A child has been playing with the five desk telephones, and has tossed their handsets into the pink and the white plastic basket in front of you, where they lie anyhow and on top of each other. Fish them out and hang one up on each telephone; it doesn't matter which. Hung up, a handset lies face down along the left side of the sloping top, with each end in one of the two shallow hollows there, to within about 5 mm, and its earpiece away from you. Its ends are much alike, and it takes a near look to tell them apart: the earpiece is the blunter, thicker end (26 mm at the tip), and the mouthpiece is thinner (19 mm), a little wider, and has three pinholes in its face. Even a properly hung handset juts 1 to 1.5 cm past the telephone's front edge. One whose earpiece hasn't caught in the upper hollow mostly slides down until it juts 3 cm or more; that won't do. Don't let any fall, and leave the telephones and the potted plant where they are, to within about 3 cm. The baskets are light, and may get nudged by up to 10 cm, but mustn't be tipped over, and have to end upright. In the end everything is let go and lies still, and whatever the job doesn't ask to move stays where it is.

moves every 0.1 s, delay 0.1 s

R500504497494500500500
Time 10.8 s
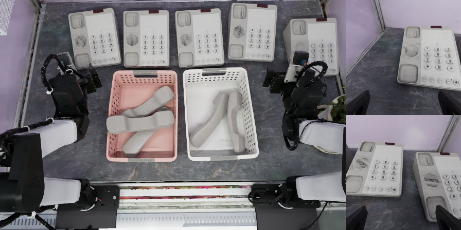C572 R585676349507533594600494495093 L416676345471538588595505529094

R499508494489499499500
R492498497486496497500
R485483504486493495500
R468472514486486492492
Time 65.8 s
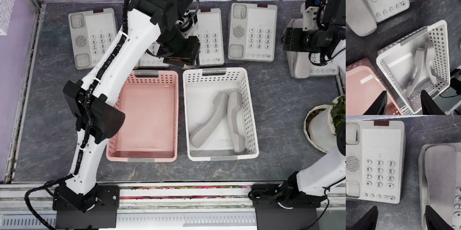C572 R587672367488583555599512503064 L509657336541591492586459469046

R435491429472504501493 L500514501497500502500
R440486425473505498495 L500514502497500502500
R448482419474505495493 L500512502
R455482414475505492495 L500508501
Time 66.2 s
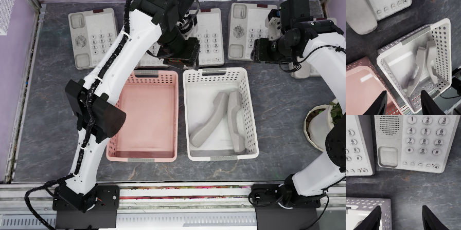C572 R562672351486594531599514502055 L509659336539591490586460470046

R465483409476505488500
R473483406477505485500 L500498500
R480485409481503483500 L500498500
R485487414485502482500 L500498500
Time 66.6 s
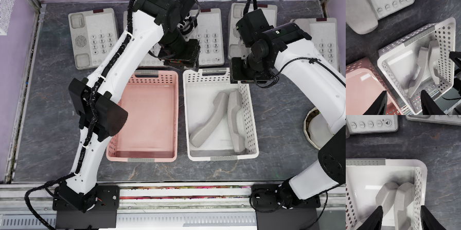C572 R545669329494599511600505503052 L509661336539592489587460470046

R495498425488500484500 L499498500
R503510435490499485500 L500498500
R516517450491500487500 L500498500
R522516462492501489500 L500498500
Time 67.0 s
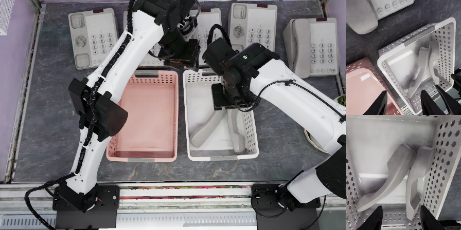C572 R536671309506600502599494509052 L509661336539592489587460470046

R521507476495502492500 L500498500
R517499483497502494500 L500498500
R513494487499502496500 L500498500
R513494487499502496500 L500498500
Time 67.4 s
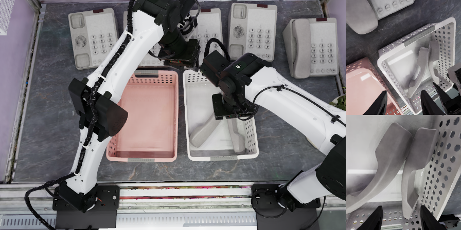C572 R539675305511599497599489509052 L509661336539592489587460470046

R513494487499501496500
R513494486498501496500 L500498500
R512494487498501497500 L500498500
R510497489498500497500
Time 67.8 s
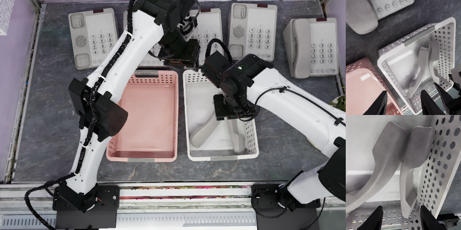C572 R540674304512599498599489508052 L509661336539592489587460470046

R507499492498500497500
R503501496
hold
hold
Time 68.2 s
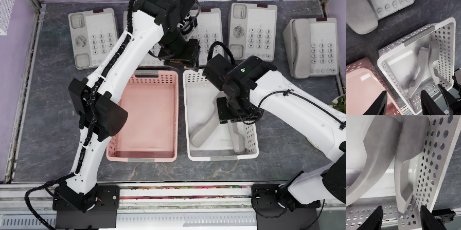C572 R542674302514599496599486508052 L509661336539592489587460470046

hold
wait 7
R499512508502501497491
R498524514505502493491
R498536513504501491495
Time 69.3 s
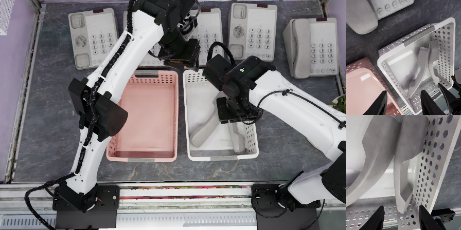C572 R542675302516599497599484507046 L509661336539592489587460470046

R500543507502500491500
R503540504501500493500
R505535503502500496500
R507527501502500498500
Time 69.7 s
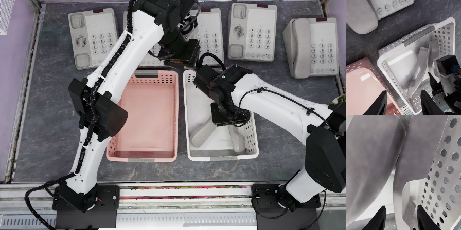C572 R543687303526597496596475508043 L509661336539592489587460470046

R509522498500501498500
R506514500
R504509501
R502505502
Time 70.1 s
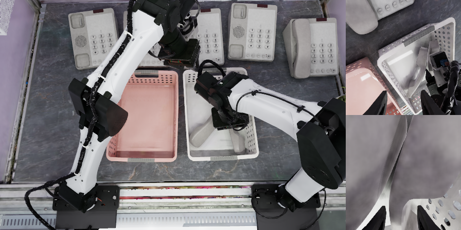C572 R544693302528596496596473508043 L509661336539592489587460470046

R502504501
R502504501
R502504501
R501503501
R501503501
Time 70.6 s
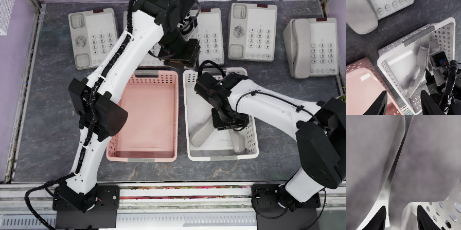C572 R545693302528596496596472508043 L509661336539592489587460470046

R501502501
hold
hold
hold
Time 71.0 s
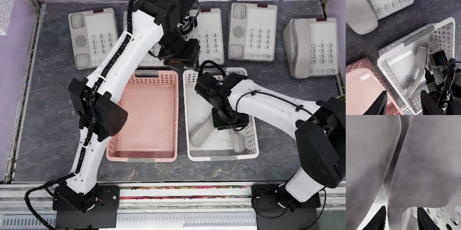C572 R545694302528596496596472508043 L509661336539592489587460470046

hold
R500500500500500500460
R500500500500500500460
R501499499500500500478
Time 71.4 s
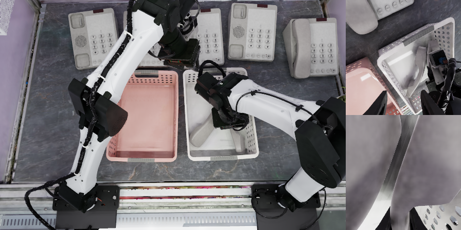C572 R545694303529596497596472508021 L509661336539592489587460470046

R497500498499500502482
R497501498499500502482
R497501498499500502482
R498492495498500500490 L505495509504500494510
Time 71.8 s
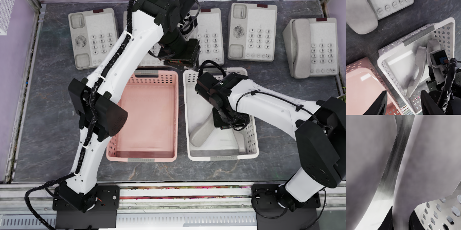C572 R546694303529596497595471508019 L509661336539592489587460470046

R499484492496501499490 L511490518508499488510
R499473490495501498490 L511484525512498481516
R499463488495501497490 L508480530514497477510
R493451490496502499490 L501478529515497475516
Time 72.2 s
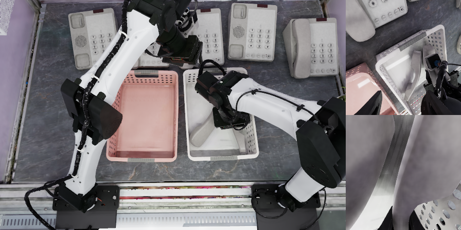C572 R546691302530595495595470508019 L510658338547588495583454469063

R489442489496502500490 L498476528517497474511
R466442510504508515490 L495478521517498474517
R449447529511514528490 L493478517519499474511
R444458543514519536490 L490481509518499476506
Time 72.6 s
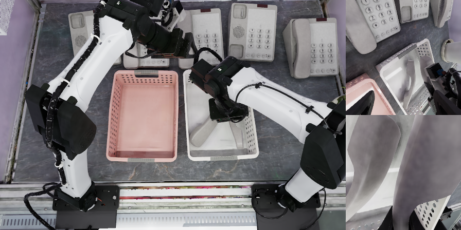C572 R539679305525597495597476504019 L505652342564577508574442466083

R444465551515522540490 L486484504517499478500
R447465559515522542490 L487489499514500481500
R446461564516520543490 L488493497512500484500
R446451569518517545490 L492498497509501488500
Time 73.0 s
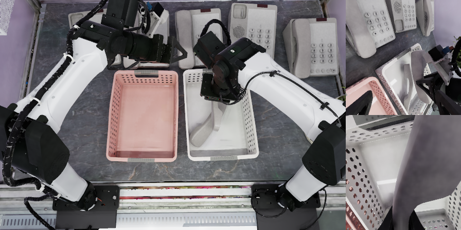C572 R526672320492600506598509481019 L498649340575563519565435461086

R447445572520515546490 L494502496506501492500
R455442572521512544490 L498502500504501494500
R461439572522509543490 L501502502503501496500
R471446563520506536490 L502502504502501497500
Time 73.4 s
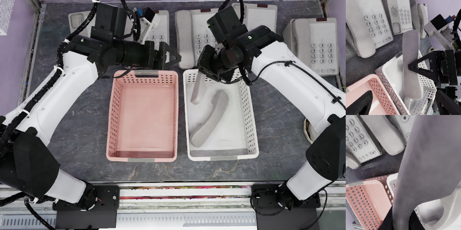C572 R517664338461589523583545468019 L495649338578558522561433459086

R478454555519504530490 L502503504501501497500
R484472535513502520490 L502504503501501497500
R487486519509500514490 L502504503501501497500
R489490509506498509490 L501504503
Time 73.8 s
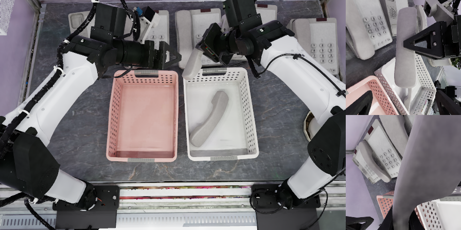C572 R515658352445575537568566468019 L495649338579556523560433457086

R489488506505497508490 L501503502
R489481507507497507490 L500503502
R490479508507498507490 L500504500
R491480507507498506490 L500505500
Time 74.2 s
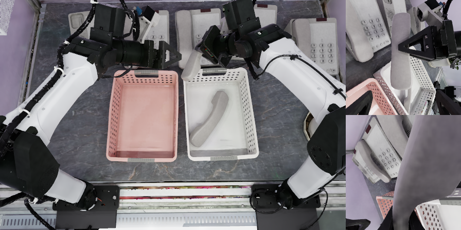C572 R514660352444575536567566467019 L496648339581554523559432456086

R491480507507498506490 L500505500
R492482506506498506490 L500504500
R494484504505499504490 L500504500
R496487502503499503490 L500504500
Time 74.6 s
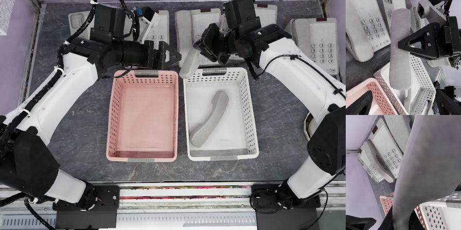C572 R513658353441571538565570470019 L495648339581554523559432456086

R498490501 L500504500
R499491500 L500503500
R500492501 L500502500
R500492501
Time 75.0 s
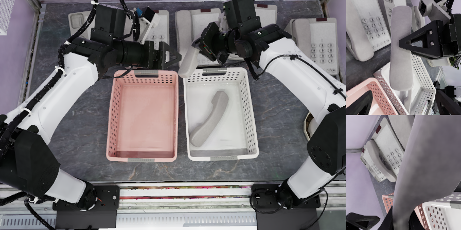C572 R512658354440570538564571471019 L495649339581555523559432457086

R500492501
R500492501
R500494500
R501496500
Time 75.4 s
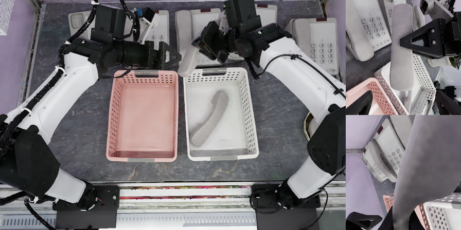C572 R512656354439569539564572472019 L495649339581555523559432457086

R501498499
hold
hold
hold
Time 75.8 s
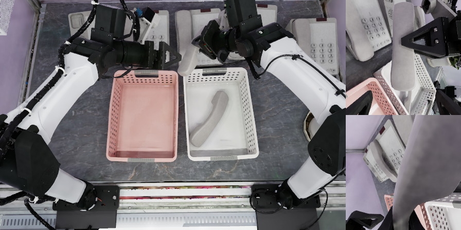C572 R512656354439569539564572472019 L495649339581555523559432457086

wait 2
L505498506503498497500
L509496512507496493500
L512502510507496492505
L514506506506496492505
L516505503506497493500
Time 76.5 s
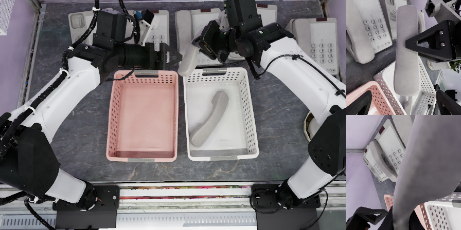C572 R512656354439569539564572472019 L496653340582551526557429459089

L516502502506498493500
L515499505507498494500
L515498507507497495500
L518502508506497496500
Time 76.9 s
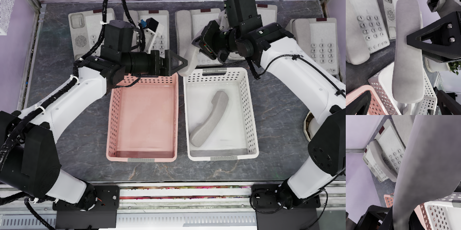C572 R512656354439569539564572472019 L500657339584547527554427459091

L521508508504498497500
L521510507502499498500
L520509506
L513502505
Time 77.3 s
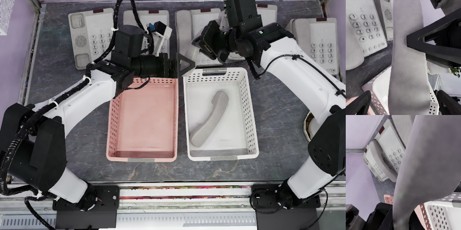C572 R512656354439569539564572472019 L506661339585545527553426459091

L508496505504499499500
L503493506504499499500
L502493505504499500500
L503493505504499500500
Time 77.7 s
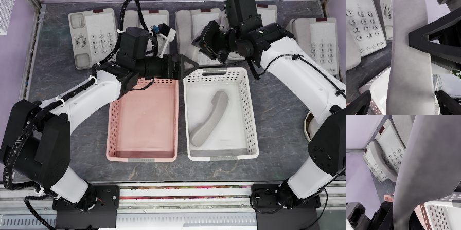C572 R512656354439569539564572472019 L508662339585545527553425459091

L502494505504499500500
L503493504504500499500
L503493504503500499500
L503494503
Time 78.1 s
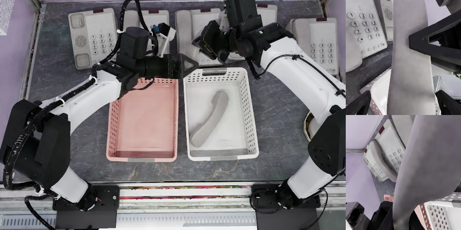C572 R512656354439569539564572472019 L508662340585545528553426459091

L502495502
L501497501
hold
hold
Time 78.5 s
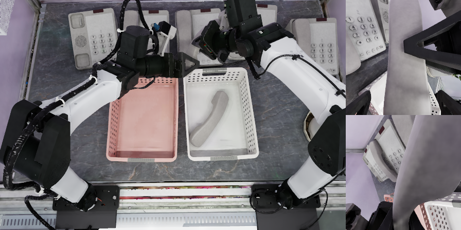C572 R512656354439569539564572472019 L509661340585544529553427457091

hold
L499498500499501503500
L499496500498503505500
L499496500497503506500
L497502497496503506500
L496511494495502506500
